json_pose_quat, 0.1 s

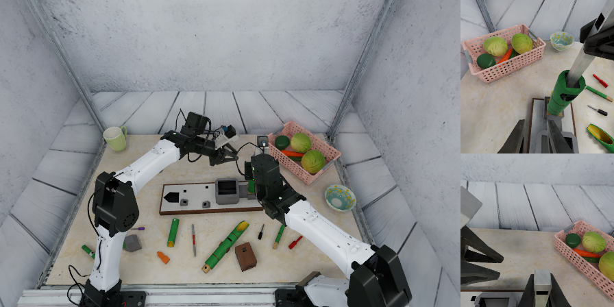R 382 -158 276, 96 3 -28, 4 -100 2, 12. L 427 -83 222, 9 -86 -50, -99 -11 1, 24. Camera -127 -64 881, 65 0 -76, -1 -100 0
{"right": {"position": [0.382, -0.158, 0.276], "rotation": [0.004, -0.799, -0.023, -0.601], "gripper": 0.012}, "left": {"position": [0.427, -0.083, 0.222], "rotation": [0.337, 0.647, -0.574, 0.371], "gripper": 0.024}}

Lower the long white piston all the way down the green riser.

{"right": {"position": [0.384, -0.159, 0.241], "rotation": [0.001, -0.803, -0.023, -0.596], "gripper": 0.000}, "left": {"position": [0.427, -0.083, 0.223], "rotation": [0.337, 0.647, -0.574, 0.372], "gripper": 0.025}}
